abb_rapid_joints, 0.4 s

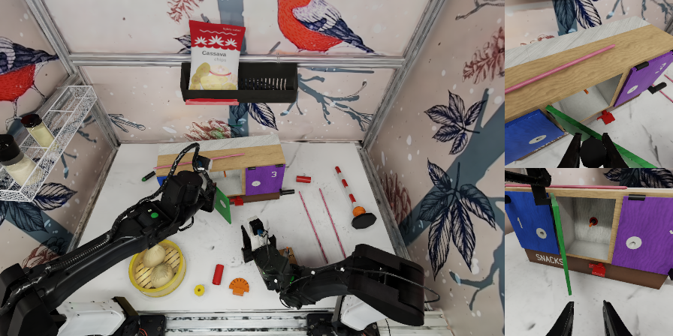R joints 65 85 19 53 41 8, 249 -34 146, 91 38 -18, 39 -92 0, 26. L joints -41 73 57 -13 -17 -10, 338 79 247, 82 -30 -50, -35 -94 -1, 18. Camera -116 -31 883, 63 -2 -77, -1 -100 2
T_ROB_R: MoveAbsJ [65.4,84.6,19.3,52.8,41.4,8.1], vmax, fine, tool0;
T_ROB_R: g_MoveTo 25.9;
T_ROB_L: MoveAbsJ [-40.9,73.5,56.6,-13.2,-16.9,-9.9], vmax, fine, tool0;
T_ROB_L: g_MoveTo 18.1;

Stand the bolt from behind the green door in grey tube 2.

T_ROB_R: g_MoveTo 25.1;
T_ROB_L: MoveAbsJ [-34.9,66.0,51.5,-15.2,-12.5,-7.3], vmax, fine, tool0;
T_ROB_L: g_MoveTo 0.0;
